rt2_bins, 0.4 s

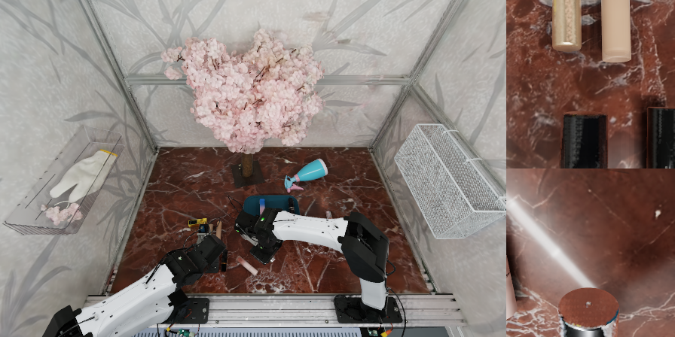R 163 16 62, -1 -1 -100, 77 -63 0, 21. L 157 220 61, 47 -2 -88, 0 -100 2, 21. Camera -117 60 889, 63 0 -77, 0 -100 0

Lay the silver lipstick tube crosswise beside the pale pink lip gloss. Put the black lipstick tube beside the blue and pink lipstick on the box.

0 138 119 126 128 127 184 212 128 128 128 128 128 128 209
